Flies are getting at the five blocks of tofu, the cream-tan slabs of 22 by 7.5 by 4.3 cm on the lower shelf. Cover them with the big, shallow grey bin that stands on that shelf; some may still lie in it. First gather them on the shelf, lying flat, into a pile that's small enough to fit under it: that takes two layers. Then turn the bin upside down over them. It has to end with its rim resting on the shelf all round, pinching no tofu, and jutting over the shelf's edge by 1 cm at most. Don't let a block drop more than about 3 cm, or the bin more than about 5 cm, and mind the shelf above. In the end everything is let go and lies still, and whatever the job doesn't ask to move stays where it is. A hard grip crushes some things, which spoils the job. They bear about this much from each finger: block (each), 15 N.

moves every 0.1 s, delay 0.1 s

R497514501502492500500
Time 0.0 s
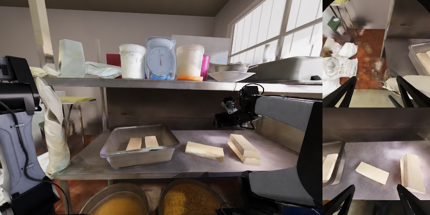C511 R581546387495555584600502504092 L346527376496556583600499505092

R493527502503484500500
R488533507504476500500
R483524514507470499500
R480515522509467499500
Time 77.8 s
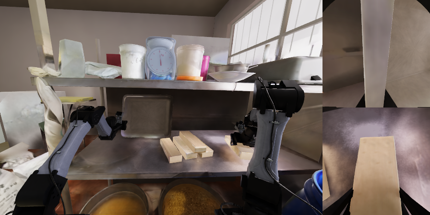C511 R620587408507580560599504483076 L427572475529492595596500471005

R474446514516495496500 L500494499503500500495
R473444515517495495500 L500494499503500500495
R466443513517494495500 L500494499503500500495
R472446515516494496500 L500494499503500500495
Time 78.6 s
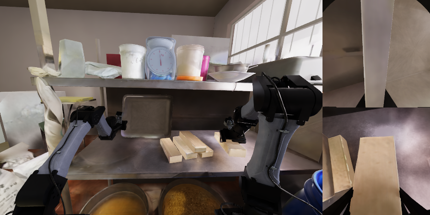C511 R600579405505578562599502490076 L427572475529492595596500471005

R471448515518495498500 L500494499503500501495
R471449514519496497500 L500494499503500500495
R464449511519496497500 L500494499503500500495
R470451513519495498500 L500494499503500500495
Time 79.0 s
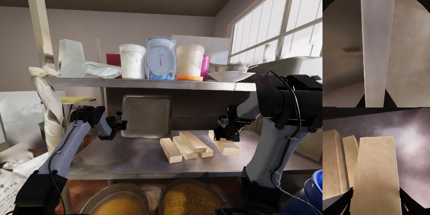C511 R589576403503577564600501494076 L427572475529492595596500471005

R470450514519495499500 L500494499503500500495
R469451514519496499500 L500494499503500500495
R463451512520496499500 L500494499503500500495
R469453514519496500500 L500494499503500500495
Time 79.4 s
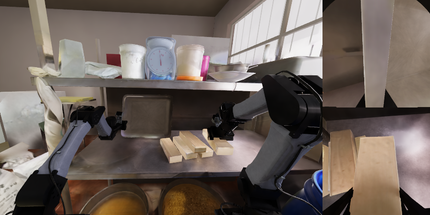C511 R578573402500575566600500499076 L427572475529492595596500471005

R469454514519496501500 L500494499503500500495
R469455515519498500500 L500494499503500500495
R462455513519497500500 L500494499503500500495
R468454515519497501500 L500494499503500500495
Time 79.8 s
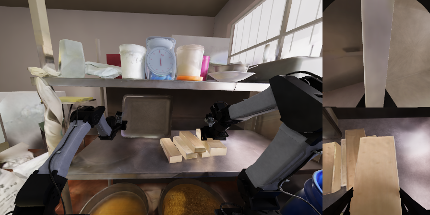C511 R567573400497574567600499505076 L427572475529492595596500471005

R468453516519497503500 L500494499503500500495
R468454517519499503500 L500494499503500500495
R462454516519499503500 L500494499503500500495
R467454517519498504500 L500494499503500500495
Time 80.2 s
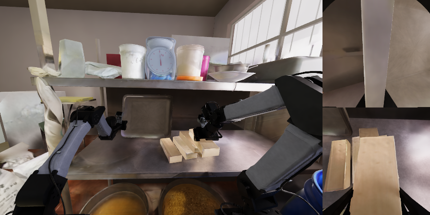C511 R556573398495574567599498510076 L427572475529492595596500471005

R466454521518498505500 L500494499503500500495
R465454525518499505500 L500494499503500500495
R458454528517498504500 L500494499503500500495
R462451529518498506500 L501494499503500500495
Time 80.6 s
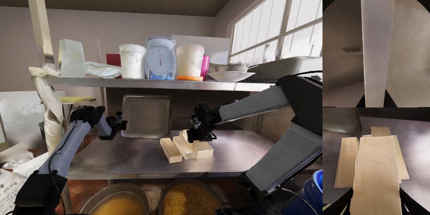C511 R547575396492575566599496516076 L427572475529492595596500471005

R462449539518498507500 L500494499503500500495
R463450546517499508500 L500494499503500500495
R469451545517500507500 L500494499503500501495
R462453544516498508500 L500494499503500500495
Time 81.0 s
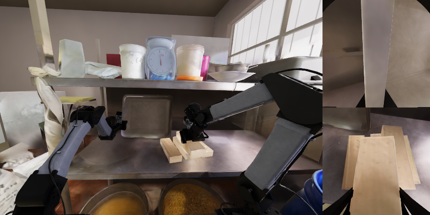C511 R539576400491577563598496519076 L427572475529493596596500471005

R467460548515498508500 L500494499503500500495
R469467555513498508500 L500494499503500500495
R474472556512498508500 L500493499504500500495
R477471551512498508500 L500493499504500500495
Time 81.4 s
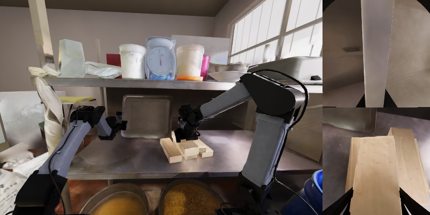C511 R533580406491579560598495521076 L427572475529493596596500471005

R479466548514497509500 L500493499504500500495
R481463546515497509500 L500493499504500500495
R481461544516497509500 L500493499504500500495
R481461542516497509500 L500493499504500501495
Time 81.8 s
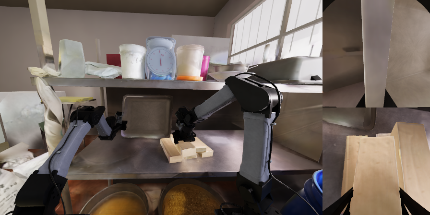C511 R533585411492581557598496520076 L427572475529493596596500471005

R481461540516496508500 L500493499504500500495
R482460540516496508500 L501493499504500500495
R483460540516496508500 L500493499504500500495
R483460540516497508500 L500493499504500501495
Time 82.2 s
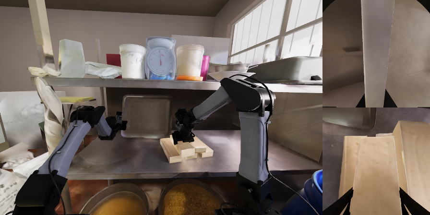C511 R532587413491582557598497520076 L427572475529493596596500471005

R483461538515497508500 L500493499504500500495
R483460536515496507500 L500493499504500500495
R484460533515496507500 L500493499504500500495
R484459531515496507500 L500493499504500500495
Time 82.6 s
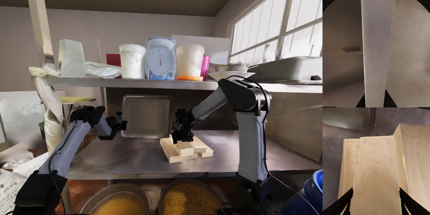C511 R532587415491582557598497520076 L427572475529493596596500471005

R485459531515496507500 L500493499504500500495
R485459531515497507500 L500493499504500501495
R485459531515497507500 L501493499504500500495
R485461529515497507500 L500492499504500500495
R488468524513498506500 L500492499504500500495
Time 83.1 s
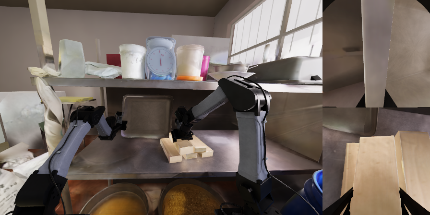C511 R530583419488579561598498522076 L427572475529493596596500471005

R491478516509499505500 L500493499504500501495
R495486509506499503500 L500493499504500501495
R498492504503500502500 L500492499504500501495
R499494502 L500492499504500500495
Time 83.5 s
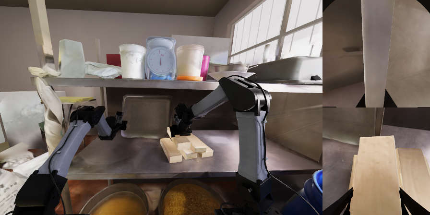C511 R528578422484574566597500523076 L427572475529493596596500471005

R500495501 L500492499504500500495
R500496501 L500492499504500500495
R500496501 L500492499504500500495
R500496501 L500492499504500500495
R500496500 L500492499504500500495
R500497500 L500492499504500500495
R500497500 L500492499504500500495
R500497500 L500493499504500500495
R500497500 L500492499504500500495
R500497500 L500492499504500500495
R500497500 L500492499504500500495
R500497500 L501492499504500501495
R500497500 L500492499504500500495
R500497500 L500492499504500500495
R500497500 L500492499504500500495
R500498500 L500492499504500500495
L500492499504500500495
L500492499504500500495
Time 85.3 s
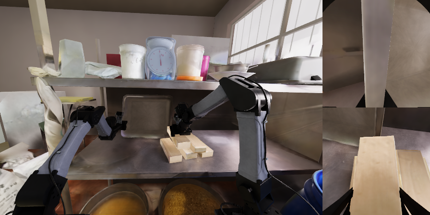C511 R528577423484573566597500523076 L427572475529493596596500471005

L500492499504500500495
L500492499504500500495
R500510499 L500492499504500500495
R500520499 L500492499504500500495
R500529498 L500492499504500500495
R501540495 L500492499504500500495
R503547492496500498500 L500492499504500500495
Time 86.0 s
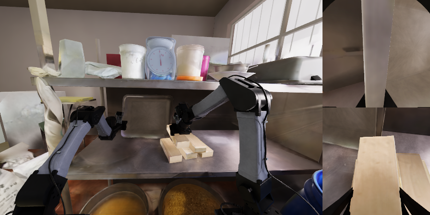C511 R527577424482569570597502523076 L427572475529493596596500471005

R503551491494500497500 L500492499504500501495
R503546492494500497500 L500492499504500500495
R503540492494500497500 L500492499504500500495
R503535492494500497514 L501492499504500500495
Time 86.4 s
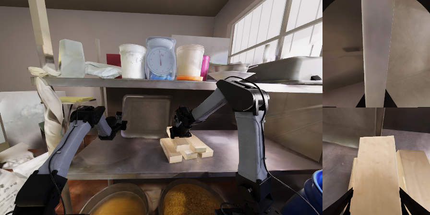C511 R527581424482569570597502523076 L427572475529493596596500471005

R503533492494500497511 L501492499504500500495
R505539488491500495506 L500492499504500500495
R509551479485500492500 L500492499504500500495
R510554476483500491500 L500492499504500500495
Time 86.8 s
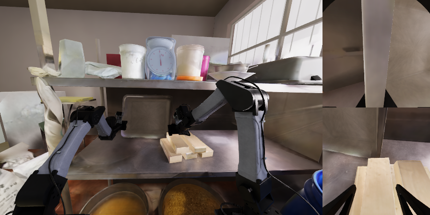C511 R525575428479560577597504523087 L427572475529493596596500471005

R510554476483499491500 L500492499504500500495
R511535476484500492500 L500492499504500500495
R510508478488500494500 L500492499504500500495
R507476482493500496505 L500492499504500500495
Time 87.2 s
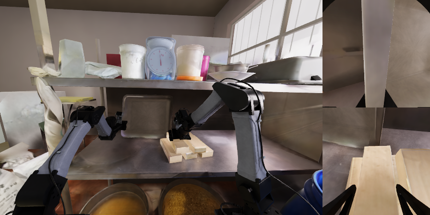C511 R527586424483570569597501523087 L427572475529493596596500471005

R506454485496500498505 L500492499504500500495
R517449485500500500500 L500492499504500500495
R529457482502500500500 L500492499504500500495
R539476474500499499500 L500492499504500501495
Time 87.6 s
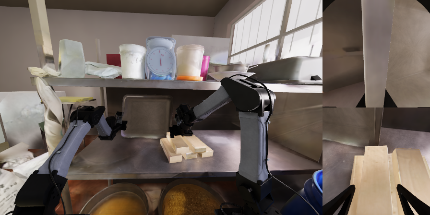C511 R530574421483569571598502521092 L427572475529493596596500471005

R534493475497498498500 L500492499504500500495
R530497473497495498500 L500492499504500500495
R528494473498494499500 L500492499504500501495
R534490470500493500500 L501492499504500500495
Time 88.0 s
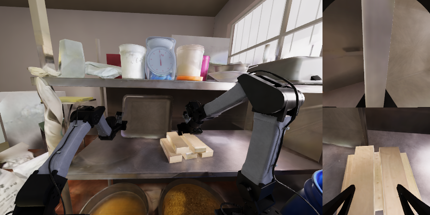C511 R543572415486569571598501518092 L427572475529493596596500471005

R526488476501494500500 L500492499504500500495
R523489476501493500500 L500492499504500500495
R523492474500492500500 L500492499504500501495
R529493470499492500500 L500492499504500500495
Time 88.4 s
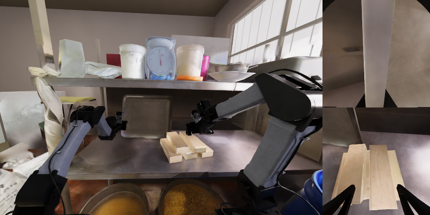C511 R554569410486567573598502518092 L427572475529493596596500471005

R524493474499493500500 L501492499504500500495
R520492474500492500500 L501492499504500500495
R520495472499491500500 L501492499504500500495
R525495468499491500500 L500492499504500500495
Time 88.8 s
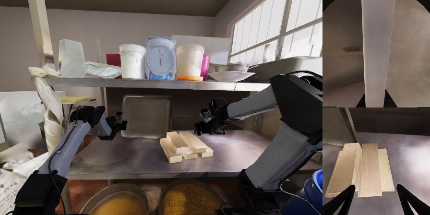C511 R566566405486565575599502517092 L427572475529493596596500471005

R519495473500492500500 L500492499504500500495
R515495473500490500500 L500492499504500500495
R516495471500490501500 L500492499504500501495
R522493469500491501500 L501492499504500501495
